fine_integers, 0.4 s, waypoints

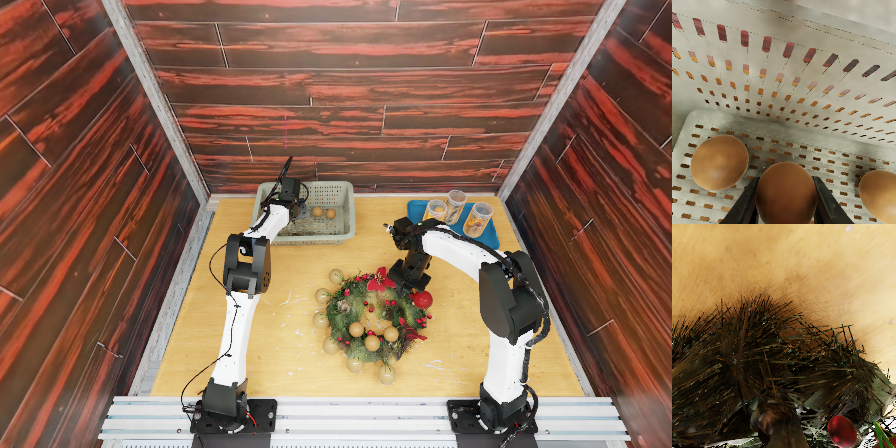R 296 -125 67, -18 15 -97, -61 -79 -2, 0. L 644 217 41, 66 3 -75, 21 -97 14, 38. Camera -126 55 892, 64 1 -77, 0 -100 -1
29590,-12510,6729,-28721,9735,3345,0,64371,21661,4082,28592,3794,10757,3752

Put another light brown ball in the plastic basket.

29679,-12960,3758,-29075,9780,3343,58,65231,21681,3981,28326,3797,11065,3181
